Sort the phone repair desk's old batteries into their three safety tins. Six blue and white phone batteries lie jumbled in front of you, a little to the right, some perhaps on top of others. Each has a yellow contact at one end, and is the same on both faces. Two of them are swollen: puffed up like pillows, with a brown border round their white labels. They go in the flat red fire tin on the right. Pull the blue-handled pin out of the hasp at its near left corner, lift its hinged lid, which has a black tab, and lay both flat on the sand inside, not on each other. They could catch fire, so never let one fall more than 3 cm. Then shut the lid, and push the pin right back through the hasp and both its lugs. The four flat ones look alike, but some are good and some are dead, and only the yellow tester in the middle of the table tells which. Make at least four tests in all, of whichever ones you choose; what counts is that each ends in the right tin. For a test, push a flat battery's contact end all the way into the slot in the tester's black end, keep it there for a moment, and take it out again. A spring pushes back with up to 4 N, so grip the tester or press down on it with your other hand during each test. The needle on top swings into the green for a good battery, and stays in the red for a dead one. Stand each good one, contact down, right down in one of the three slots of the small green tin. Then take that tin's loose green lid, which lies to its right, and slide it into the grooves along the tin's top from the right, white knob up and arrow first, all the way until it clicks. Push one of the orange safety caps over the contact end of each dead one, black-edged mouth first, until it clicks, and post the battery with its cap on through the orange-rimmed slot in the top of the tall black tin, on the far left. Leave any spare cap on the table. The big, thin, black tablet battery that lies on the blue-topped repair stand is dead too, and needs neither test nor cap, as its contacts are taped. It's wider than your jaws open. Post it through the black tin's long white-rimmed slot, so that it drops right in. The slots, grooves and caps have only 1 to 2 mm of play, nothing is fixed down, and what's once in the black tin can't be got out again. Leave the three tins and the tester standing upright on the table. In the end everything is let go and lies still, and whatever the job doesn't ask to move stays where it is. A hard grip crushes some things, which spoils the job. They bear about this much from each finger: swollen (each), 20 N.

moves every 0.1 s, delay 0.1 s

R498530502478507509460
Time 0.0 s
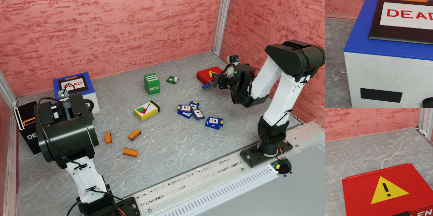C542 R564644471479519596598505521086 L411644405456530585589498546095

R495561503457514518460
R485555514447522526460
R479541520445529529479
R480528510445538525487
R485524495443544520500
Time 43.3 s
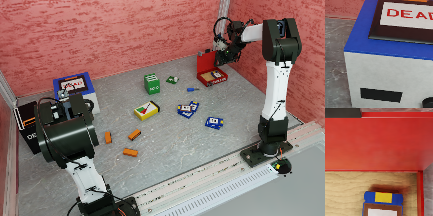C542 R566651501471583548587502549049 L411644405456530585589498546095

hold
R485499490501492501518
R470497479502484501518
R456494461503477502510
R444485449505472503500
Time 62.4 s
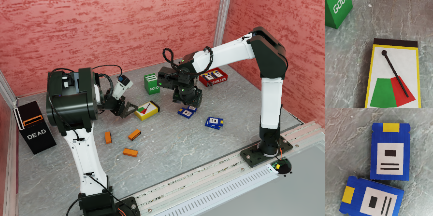C542 R523655430512587547594505466067 L464653422561557555566502425084

R507496505503503496500 L508499496498504497500
R506497504503502496500 L508500496498504497500
R505498503502501497500 L507500496498504497500
R503499502 L506500497499503497500
L504501498499502498500
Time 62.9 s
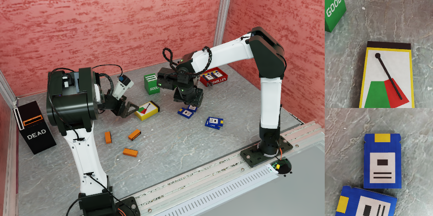C542 R525654431517585550593503464067 L465652422564556553564500423084

L503501499
hold
hold
hold
hold
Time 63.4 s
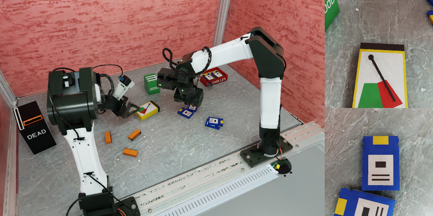C542 R526654431517585550593502464067 L466652421565556552563498422084

R502505505499500501495 L501507501
R504511511499500501495 L503515502
R508521519499500501495 L507529504500501500500
R512531523499499500495 L510540504
R510534519499498499495 L510540503
R504531514499496500495 L508532503500500501500
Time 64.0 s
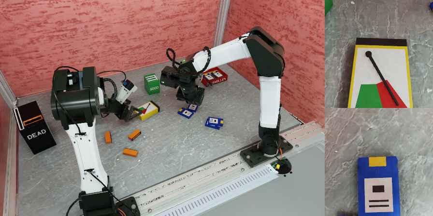C542 R531662439520585549592502460057 L470664422567556548560497420084

R497525507499496502495 L505520506
R496522503500496502495 L503515508502498501500
R497521501499497502495 L501512507501497501500
R499521499 L500511505500497501500
R499518499 L498507504500496501500
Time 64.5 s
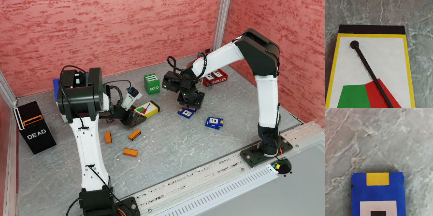C542 R530668441518585550592503462050 L472669424568555548559498419084

R499515498 L497504503500496502500
R499511497 L496504502500496502500
R501509496 L496504501499496502500
R502507496 L496505501499497502500
R502507496 L496505500499497501500
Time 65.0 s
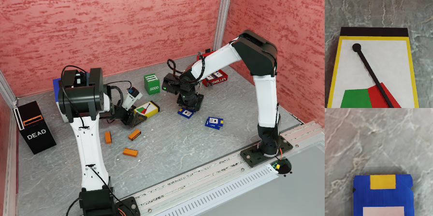C542 R529670442517585551593504462050 L472669425567555549560499420084

R502507496 L497504499499497501500
R502507496 L498504499
R502506496 L498504498
R500504497
R499502498
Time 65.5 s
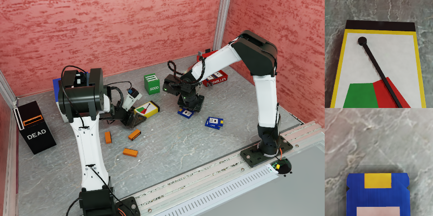C542 R530671441517585550593503463050 L472670425565556551562499421084

hold
hold
hold
hold
R501500500500500499494
R501500500500500499494
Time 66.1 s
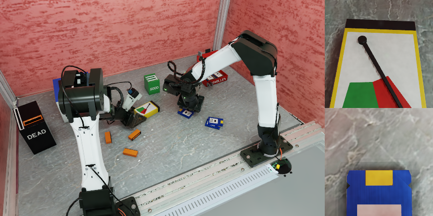C542 R530672441517586549593503464048 L472670425565556551562499421084

R501500500500500500487
R500500500501500500487
R500499500501500500487
R501499500500500500494
R501499500500500500494
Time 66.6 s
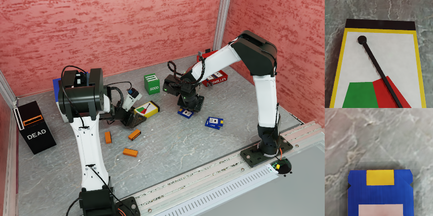C542 R530672441517586549593503464041 L472670425565556551562499421084

R501499500500500500494
R501499500500500500504
R501500500
R500500500
L501500500500501500491
L501500500500500500491
L501500500500500500482
L500500500500500500482
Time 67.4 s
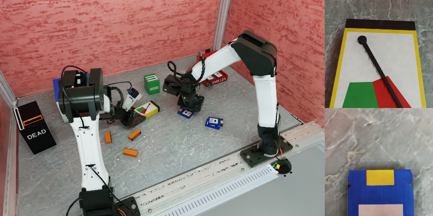C542 R530672441517586549593503464041 L472670425565556551562499421070

L500501499500500500482
L500502499499500501482
L500502499499500501482
L500503499498500502491
L500503499498500502491
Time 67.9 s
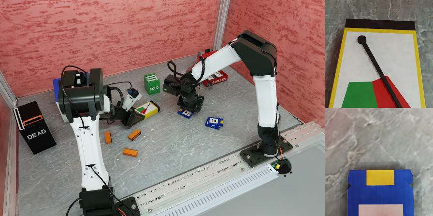C542 R530672441517586549593503464041 L472670425565556551562499421060

L500503500498500502491
L500503500
L500503500
L500503500
L500503500
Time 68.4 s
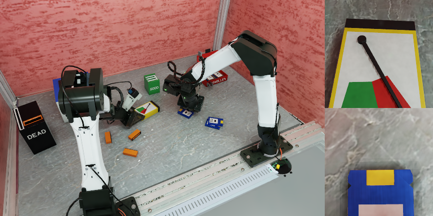C542 R530672441517586549593503464041 L471670425565557550561499421060

L500503499
L500503499
L500503499
L500503499
L500503499
L500503499
L500502498
L500502498
L500502498
L500502499
L500502499
L500502498
R498494501501500501500 L500502499
R496489502502500502500 L500502499
R494479503502500503500 L500502499
R491469505503500504500 L500502499
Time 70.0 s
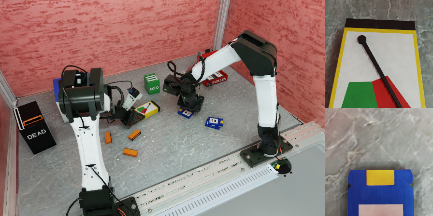C542 R530672441517586549593502464041 L472670425565557550561499421060

R490460509501497504500 L500502499
R486453514500494504500 L499502499
R482460514489475499500 L499502499
R480470512479456493500 L499502499
R479482504475443490500 L499502499
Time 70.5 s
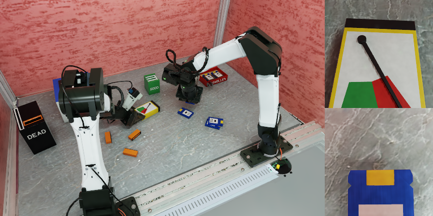C542 R526661445509590542599497485041 L472670425565557550561499421060

R477489496475437491500
R476496492478438494500
R476499492480440496500
R476498494483443499500
R477496496485444502500
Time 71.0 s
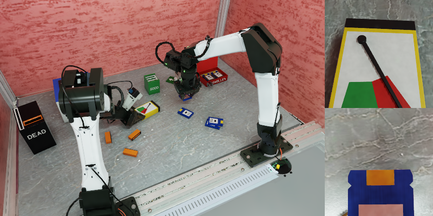C542 R520660442496598518585494553041 L472670425565557550561499421060

R475494495486441506500
R473493494486438509500
R470493500488431514500
R467493504490426519500
R467495509493423525500
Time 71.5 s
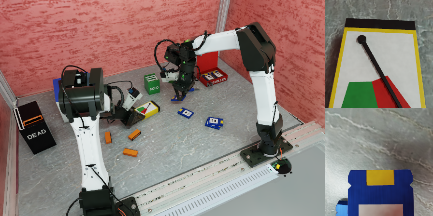C542 R514659442484599497534509594041 L472670425565557550561499421060

R468495510496422530500
R472499512499428532500
R475502514500435534500
R480507514500451529500
R484510513499464524500
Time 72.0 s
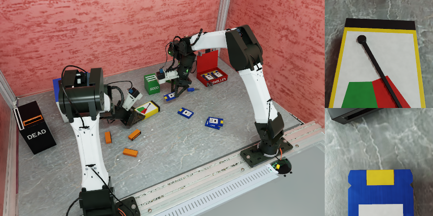C542 R509663451467591474455509589041 L472670425565557550561499421060

R487504504498477517500
R487496498498486513500
R488490495497492510500
R489488495497496508500
R489489496497498507500
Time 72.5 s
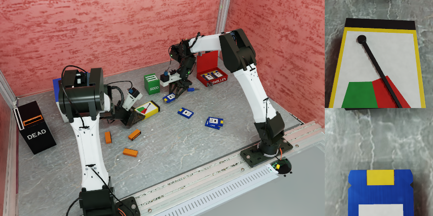C542 R508667453464588468439504579041 L472670425565557550561499421060

R490490496497499506500
R491492497497499505500
R494495498498499504500
R497498498
R500502498
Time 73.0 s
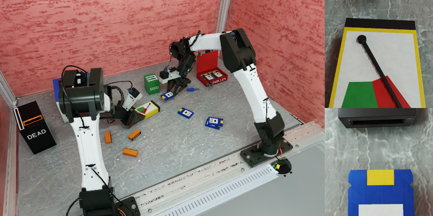C542 R506663453459585466437501578041 L472670425565557550561499421060

R501503498
R501504499
R501504499
R501503499
R502502500
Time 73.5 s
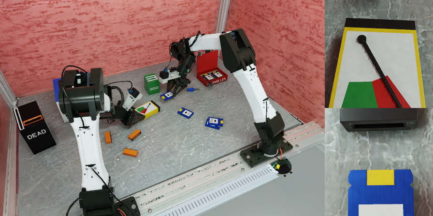C542 R506664453459584465437502578041 L472670425565557550561499421060

R502502500
R501502500
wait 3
R496503500
R491504499501501500500
R487507496
R484509492
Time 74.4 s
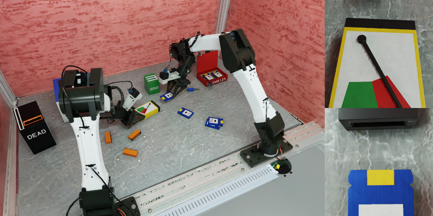C542 R505665452459584465438502578041 L472670425565557550561499421060

R483510487500499500500
R484510487
R487507491500499499500
R491505494
R494503497
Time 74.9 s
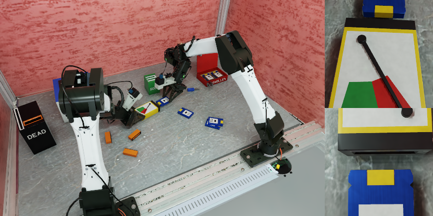C542 R501669447461584463436503576041 L472670425565557550561499421060

R495500500
R496499501
R497499500
R497499500
R497499500
R497499500
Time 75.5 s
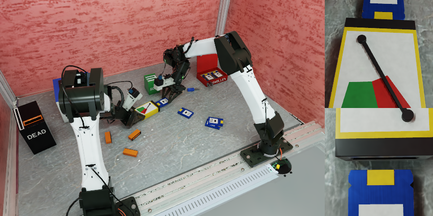C542 R500669447460584464436503577041 L472670425565557550561499421060

R498499501
R499499501
R500499502
R500498502
R500498502
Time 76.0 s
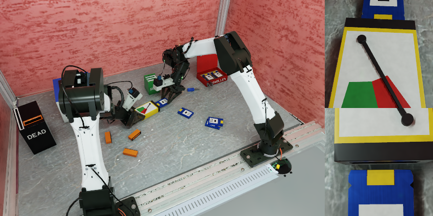C542 R500669447461585464436503577041 L472670425565557550561499421060

R499498501
R499498501
R499498501
R499498501
R499498501
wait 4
R499499500
R498499499500500501500
R497500498
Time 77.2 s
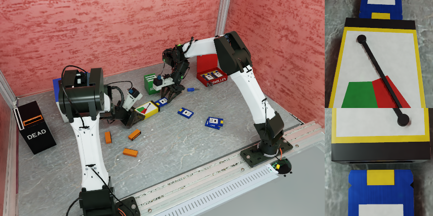C542 R499669448460585465436502577041 L472670425565557550561499421060

R496501496
R495501496
R495501495
R496502495
R496502496
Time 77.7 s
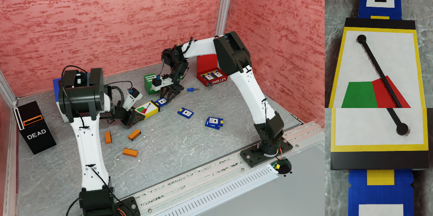C542 R498669447460585465436502577041 L472670425565557550561499421060

R497502496
R497501495
R498501495
R498501496
R498501496
R498501496
R498501496
R498501496
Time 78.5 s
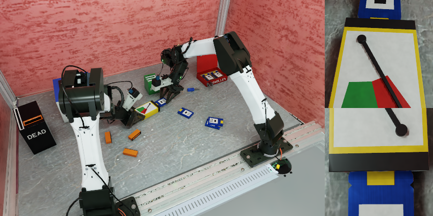C542 R498669446461585465436502577041 L472670425565557550561499421060

R499500496
hold
R502499500
R502499501
R502499501
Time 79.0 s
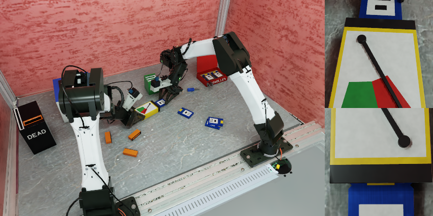C542 R497669445460584464436502577041 L472670425565557550561499421060

R502499501
R502499501
R502499501
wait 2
R499499499
R496498498499500501500
R494498495
R492497494498500502500
R488496491498500503500
R485496488498499504500
R483495486498498504500
R482494485498497504500
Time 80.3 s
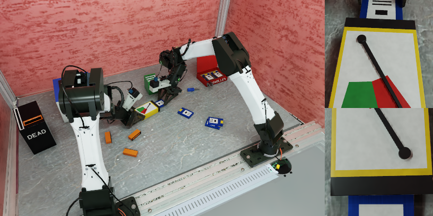C542 R495669444459583463437503577041 L472670425565557550561499421060

R483493484498497504500
R480493482498496504500
R480493481498496505500
R480492481498496505500
R483493483497496504500
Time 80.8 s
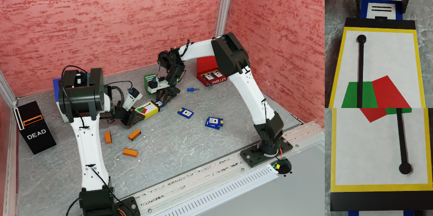C542 R493669443458583463436502577041 L472670425565557550561499421060

R484493484497497504500
R484493484497497504500
R484493484497497504500
R484493484497497504500
R484493484497497504500
R485493485497497504500
R485493485497497504500
R490495489498497502500
R495497493500497501500
R500498498500498500500
R505499503501499499500
R510499506
R514500510501499498500
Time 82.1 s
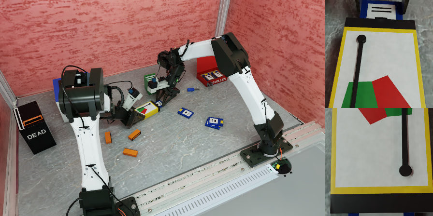C542 R493669443459583463436502577041 L472670425565557550561499421060

R518500512501499497500
R520500512501499497500
R523500514502499496500
R528500515502499494500
R526496517503499493500
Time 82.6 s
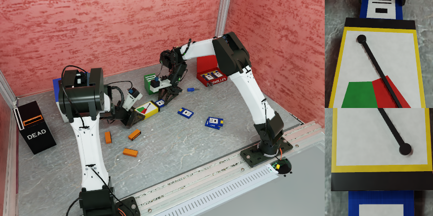C542 R497669445459583463436502577041 L472670425565557550561499421060

R521493518505499494500
R513493515506498495500
R510496513505498497500
R509498511505499497500
R508499511504499498500
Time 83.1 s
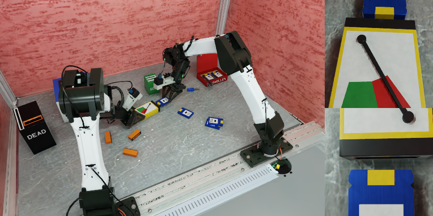C542 R501668447462585463436505577041 L472670425565557550561499421060

R507500511504499498500
R507499511504499498500
R506500511504500498500
R505501508
R503502504
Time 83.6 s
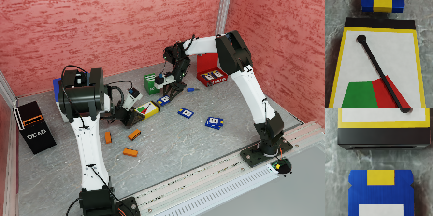C542 R502667450464587466435503576042 L472670425565557550561499421060

R500502501
hold
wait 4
R499494500501498502500
R498487501502495503500
R517490506502497502500
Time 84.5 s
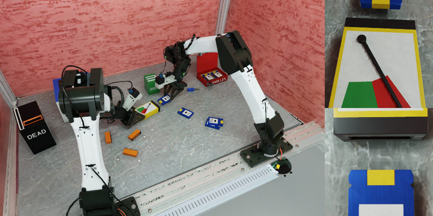C542 R503666451464587467434501575042 L472670425565557550561499421060

R535495511501500502500
R541504509
R534505508500503501500
R514502503502500502500
R503502498502499503500
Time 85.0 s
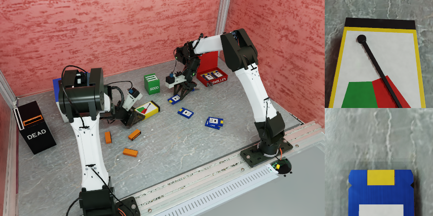C542 R516671455465587466437505578042 L472670425565557550561499421060

R499500495502498502500
R499502495
R500501495
R500501495
R501501495
